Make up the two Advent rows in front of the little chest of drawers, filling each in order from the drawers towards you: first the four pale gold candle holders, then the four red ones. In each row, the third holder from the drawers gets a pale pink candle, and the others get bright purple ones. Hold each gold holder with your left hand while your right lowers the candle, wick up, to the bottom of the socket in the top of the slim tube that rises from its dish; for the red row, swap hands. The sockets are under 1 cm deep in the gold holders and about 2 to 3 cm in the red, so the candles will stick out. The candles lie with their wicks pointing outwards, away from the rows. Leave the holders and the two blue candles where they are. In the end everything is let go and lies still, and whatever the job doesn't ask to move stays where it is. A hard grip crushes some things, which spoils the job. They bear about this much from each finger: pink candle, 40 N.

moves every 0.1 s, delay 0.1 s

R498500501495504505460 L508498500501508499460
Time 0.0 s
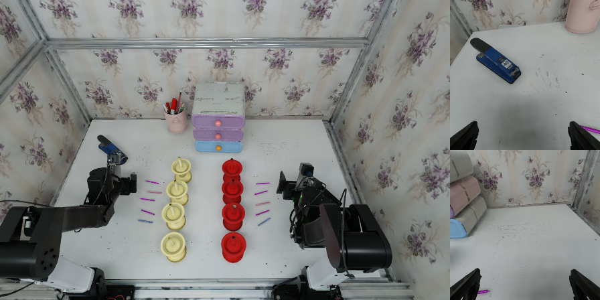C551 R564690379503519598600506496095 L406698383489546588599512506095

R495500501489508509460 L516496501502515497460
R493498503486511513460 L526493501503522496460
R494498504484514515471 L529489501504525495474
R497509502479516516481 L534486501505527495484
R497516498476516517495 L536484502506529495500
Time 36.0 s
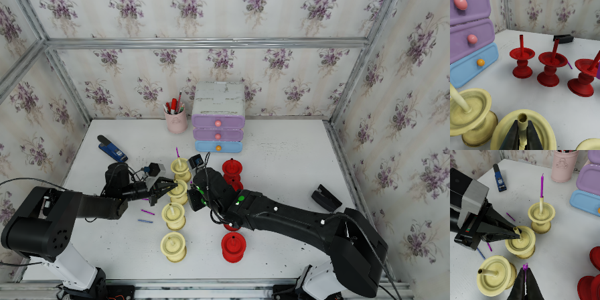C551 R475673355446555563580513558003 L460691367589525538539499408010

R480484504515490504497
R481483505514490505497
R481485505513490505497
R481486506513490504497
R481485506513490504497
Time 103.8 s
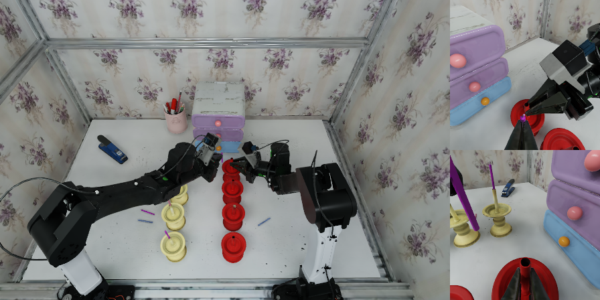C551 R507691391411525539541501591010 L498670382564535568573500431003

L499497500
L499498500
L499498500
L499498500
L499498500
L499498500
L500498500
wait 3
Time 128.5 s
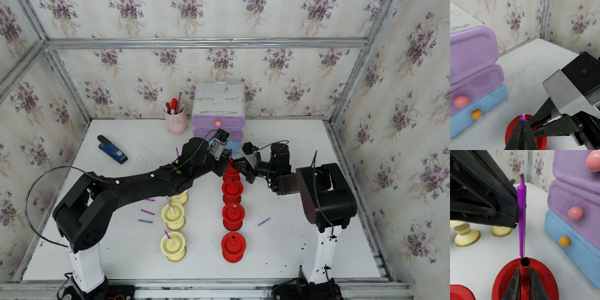C551 R507691390411525539540500592010 L506673389565535568573500431003

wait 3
L500502500499500499498
L499502500498499499498
L500504500
L500506499
L500507500
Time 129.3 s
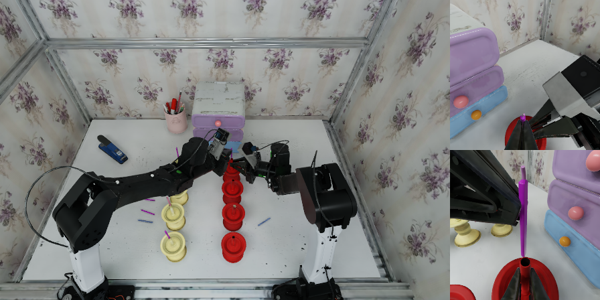C551 R507691390411525539540500591010 L507673389565535568573498431003

L500509500
L499511500498500501498
L499513500497500502498
L499515500497500502498
L500517500497500502498
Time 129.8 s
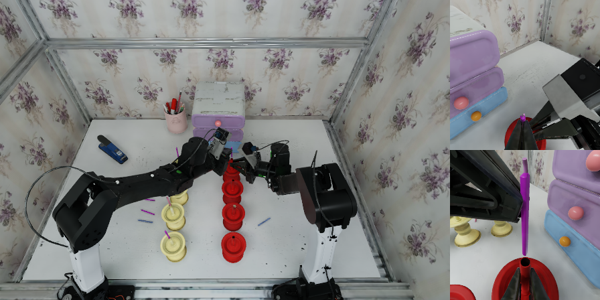C551 R507691390411525539540500591010 L507672389565534568573498432003

L500518499496500503498
L500520500496500503498
L500522499497500503498
L500524499497500503498
L499527498497500503498
L498530498497500504498
L498534497497500504498
L497537497497500505498
L497539497497500505498
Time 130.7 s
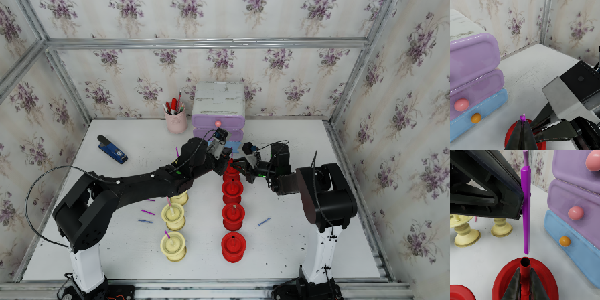C551 R507691390411525539540500591010 L507672389565532569573498432003

L498538497496500505498
L498536498497500505498
L498535498497500505498
L498536497496500505498
L498537497496500505498
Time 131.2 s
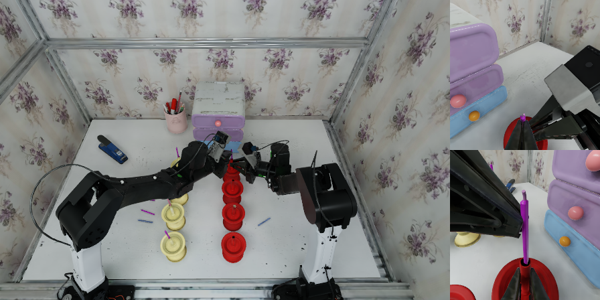C551 R507691390411525539540501591010 L507675389565531569573498432003

L498537497496500505498
L497538497496500505498
L497538497496500505498
L497537496496500505498
L497537497496500505498
